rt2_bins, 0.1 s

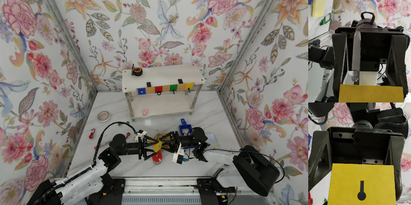R 158 2 224, -10 99 6, 25 -3 97, 54. L 139 28 221, 9 -99 -8, 29 -5 96, 79. Camera -110 31 878, 64 1 -77, 0 -100 -1

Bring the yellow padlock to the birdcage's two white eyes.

0 128 128 128 128 128 128 218 128 128 128 128 128 128 35
